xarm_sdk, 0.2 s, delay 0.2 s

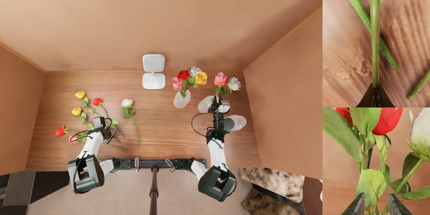R 400 -369 254, 100 -7 -5, -6 -99 10, 25. L 182 300 14, -1 0 -100, 85 -53 0, 4. Camera 149 -7 998, 24 -4 -97, 1 -100 4
right.set_servo_cartesian([399.8, -369.0, 254.4, 113.7, -83.5, 62.6])
right.set_gripper_position(236)
left.set_servo_cartesian([182.0, 300.4, 13.7, -179.8, 0.3, 58.1])
left.set_gripper_position(36)

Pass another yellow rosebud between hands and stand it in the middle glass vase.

right.set_servo_cartesian([338.5, -349.2, 250.3, 123.1, -83.2, 55.1])
right.set_gripper_position(265)
left.set_servo_cartesian([183.2, 300.4, 30.0, -180.0, 0.1, 58.1])
left.set_gripper_position(0)
